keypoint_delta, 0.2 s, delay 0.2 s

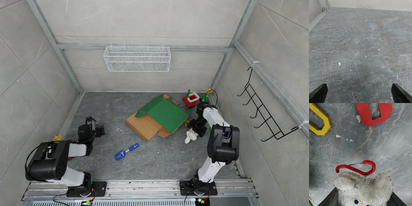R 271 805 425, -13 99 -5, 74 6 -66, 61. L -388 820 480, -12 47 87, 99 0 14, 94. Camera 876, 2 76 65, 100 -2 0

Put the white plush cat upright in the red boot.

R510463513505491538512506569 L500500500
